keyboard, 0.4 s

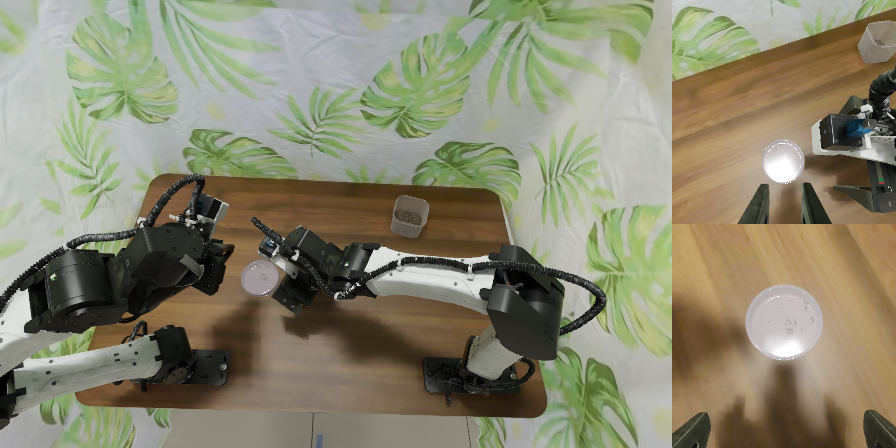R -82 725 294, -53 80 26, 44 0 90, 93. L -181 560 283, 33 65 68, 90 0 -44, 20. Camera 835, 2 86 51, 100 -3 0

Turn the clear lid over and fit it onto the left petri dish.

R> d1
